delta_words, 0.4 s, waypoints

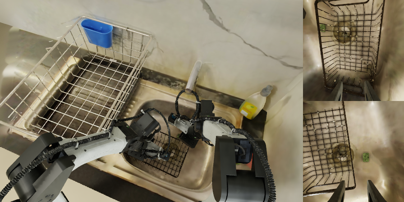R 138 808 312, -29 93 22, 55 -3 84, 34. L -17 786 250, 27 95 13, -40 23 -89, 35. Camera 948, 0 86 52, 100 0 0

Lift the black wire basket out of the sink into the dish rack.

R left 14 down 14 away 5 ccw 5 tipleft 2 L right 3 down 32 away 2 tipnear 1 cw 8 close 1
